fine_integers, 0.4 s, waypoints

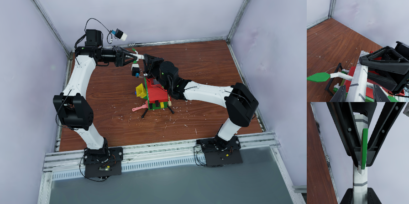R 373 43 295, 88 47 -5, 21 -29 93, 16. L 374 101 309, 14 -93 -34, -87 -28 41, 33. Camera -199 45 936, 46 -2 -89, -9 -100 -2
37345,4300,29506,13117,14826,17601,1585,37371,10141,30902,17764,-9403,8446,3330

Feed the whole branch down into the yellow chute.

37162,2308,31506,13080,14788,17624,0,37405,10131,30939,17764,-9403,8446,3306
